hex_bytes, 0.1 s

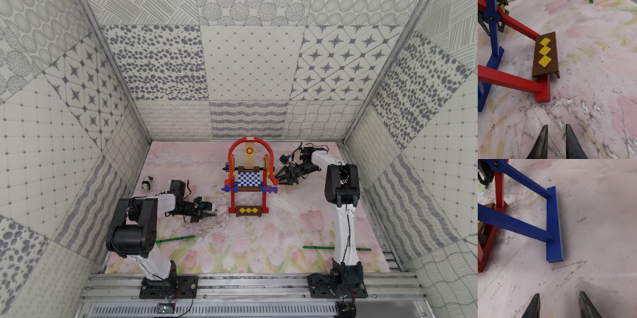R 197 844 566, -86 50 -10, 2 24 97, 39. L -105 826 382, 86 51 8, -6 25 -97, 18. Camera 881, 0 77 64, 100 0 0

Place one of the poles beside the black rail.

800800800800800800915800800800800800800CCB
